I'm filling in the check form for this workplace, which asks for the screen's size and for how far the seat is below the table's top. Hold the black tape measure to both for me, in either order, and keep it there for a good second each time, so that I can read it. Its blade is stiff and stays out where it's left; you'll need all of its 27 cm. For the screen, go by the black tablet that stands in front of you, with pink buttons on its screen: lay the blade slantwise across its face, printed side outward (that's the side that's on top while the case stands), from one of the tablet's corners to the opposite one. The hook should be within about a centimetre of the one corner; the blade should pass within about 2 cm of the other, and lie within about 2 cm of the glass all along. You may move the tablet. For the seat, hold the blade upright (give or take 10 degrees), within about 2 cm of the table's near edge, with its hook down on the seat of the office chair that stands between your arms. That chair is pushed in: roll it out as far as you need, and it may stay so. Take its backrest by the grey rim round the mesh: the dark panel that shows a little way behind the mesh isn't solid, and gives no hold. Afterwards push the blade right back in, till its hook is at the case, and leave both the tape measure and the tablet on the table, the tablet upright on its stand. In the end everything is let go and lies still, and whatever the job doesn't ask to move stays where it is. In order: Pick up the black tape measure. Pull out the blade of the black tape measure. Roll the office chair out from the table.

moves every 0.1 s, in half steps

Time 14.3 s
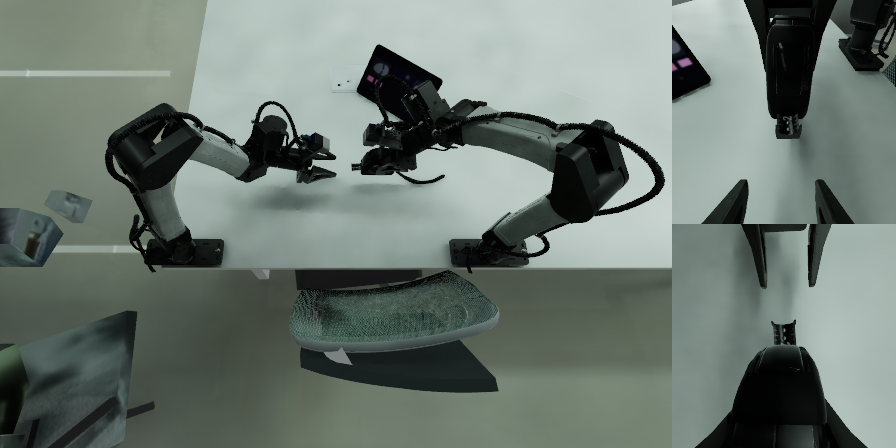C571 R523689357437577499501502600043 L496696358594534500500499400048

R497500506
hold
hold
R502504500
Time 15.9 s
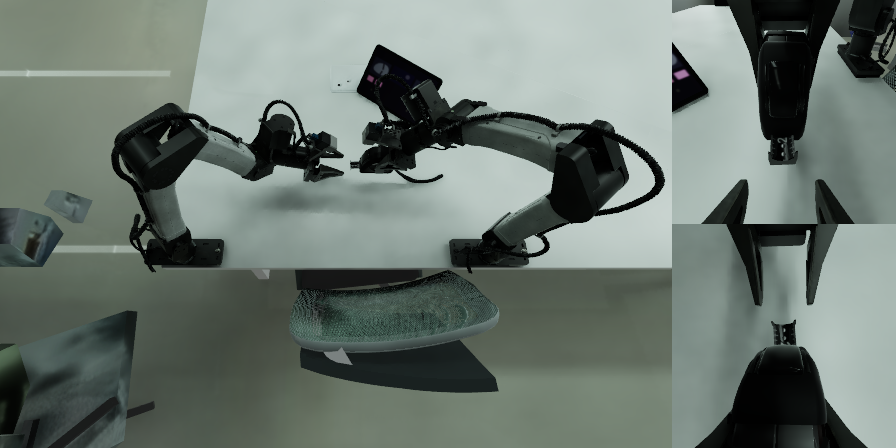C571 R523688357436577500501501600043 L502694358595532499499501400048

R502504498 L523508503497496505500
L516512502497496506500
L514514502497496506500
L512516500495498507500
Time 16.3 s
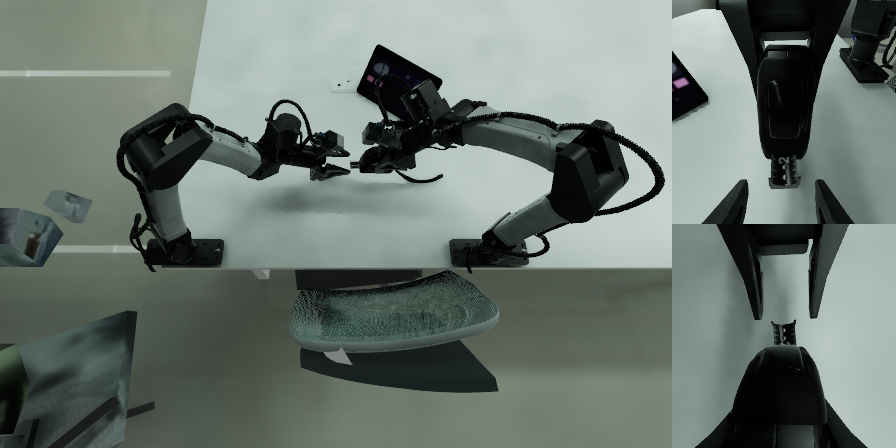C571 R523688357436577500501501600043 L506693358595531500499502400048

L512518502495498507500
L512518502495498509500
L510516501495498509500
L506516497495498507490
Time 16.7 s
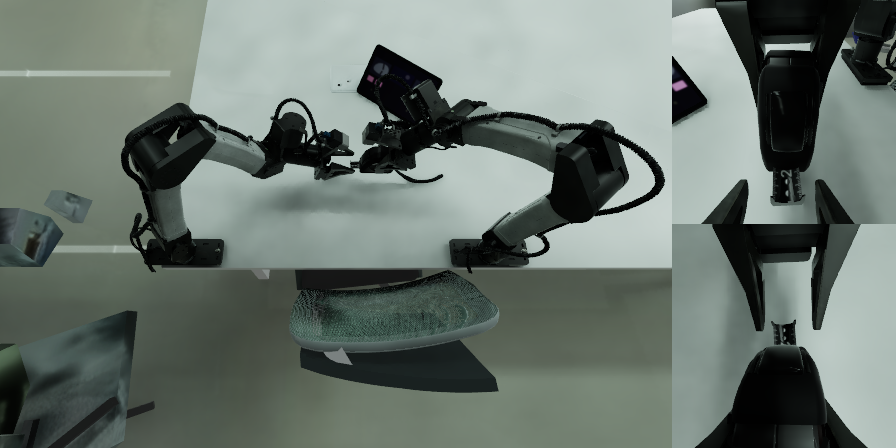C571 R523688357436577500501501600043 L508693359595532500499502400046

L500518498495498507490
L496520499495498507495
L496518499495498507500
L496518499495498507500
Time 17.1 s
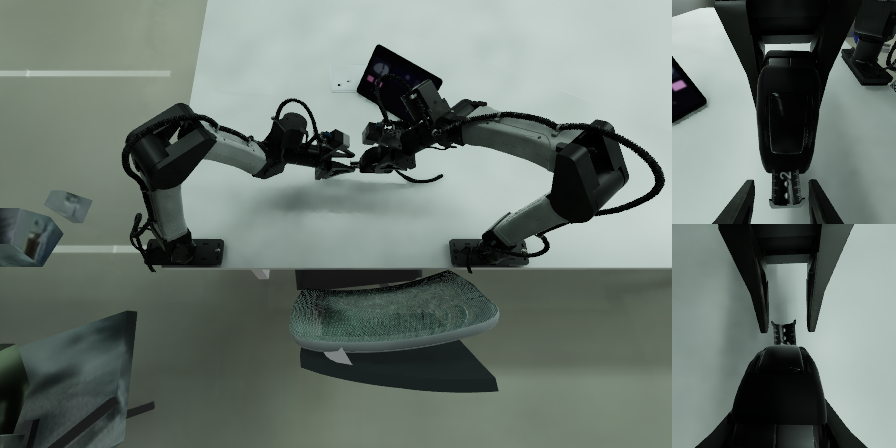C571 R523688357436577500501501600043 L509693359595532500500502400039

L496518499495498507500
L496516499497498505478
L498512498499498504478
L498506498498500502488
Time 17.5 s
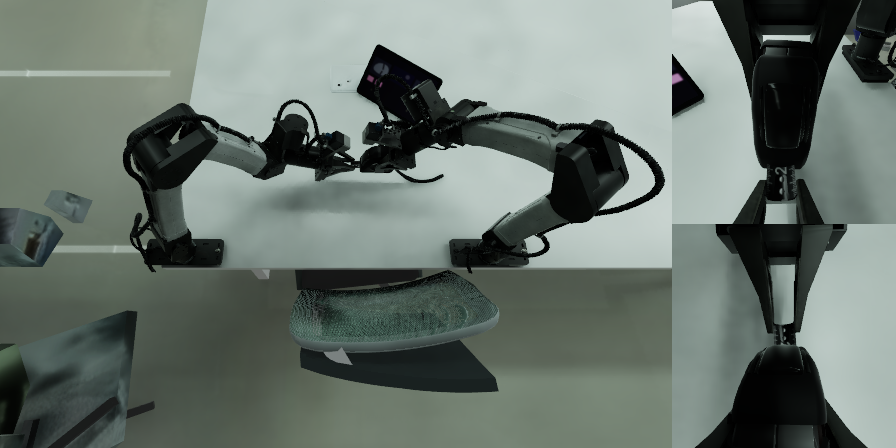C571 R523688358436577501501500600043 L509694358594534500500500400021

R499502496 L496506503498498502495
R499502496 L496504503498500502495
R499502496 L496504503500500502496
R499502496 L496504503500500502505
L498504500
L498504500
L498504500
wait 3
